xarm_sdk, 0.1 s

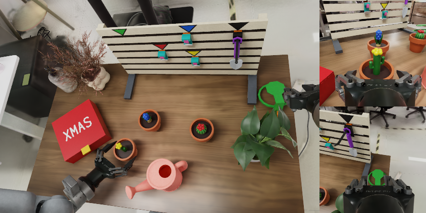R 455 -343 266, 64 12 -76, 18 -98 0, 39. L 321 173 57, 78 -45 -43, -50 -87 0, 99. Camera 162 -186 857, 36 28 -89, 11 -96 -26
right.set_servo_cartesian([454.8, -343.2, 266.2, -179.9, -40.6, 10.2])
right.set_gripper_position(326)
left.set_servo_cartesian([320.9, 173.2, 57.2, 179.6, -64.8, -29.4])
left.set_gripper_position(829)

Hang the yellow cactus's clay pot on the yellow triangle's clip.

right.set_servo_cartesian([454.8, -343.4, 266.0, -180.0, -40.5, 10.2])
right.set_gripper_position(336)
left.set_servo_cartesian([322.8, 172.2, 57.2, 180.1, -65.1, -29.9])
left.set_gripper_position(484)
